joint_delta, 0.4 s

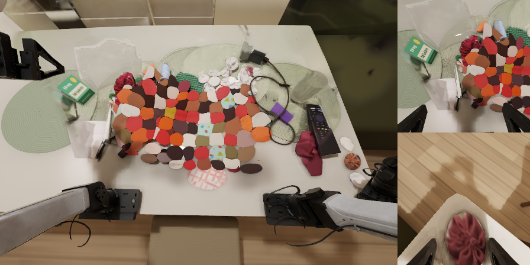R joints -62 87 36 -30 37 74, 21 -567 27, -48 -38 -79, -65 76 2, 64. L joints 13 76 98 -83 6 12, 277 354 318, 50 0 -87, -2 -100 -1, 94. Camera 56 4 557, 34 2 -94, 3 -100 -1

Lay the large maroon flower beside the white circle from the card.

R506314592240340301501 L500500500500500500501
